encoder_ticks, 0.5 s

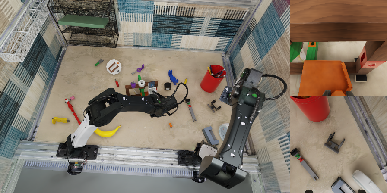R joints -23 59 73 -72 1 2, 219 -396 264, 47 -22 -85, -42 -91 0, 46. L joints -64 127 90 -38 -52 -71, 316 -50 64, 77 19 -61, 24 -97 1, 16. Camera -184 -28 946, 49 1 -87, 6 -100 2
1786,2714,2882,1229,2057,2071,46,1315,3489,3075,1613,1461,1236,16

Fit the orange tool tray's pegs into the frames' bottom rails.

1786,2714,2882,1229,2057,2071,46,1302,3399,2932,1741,1503,1343,0
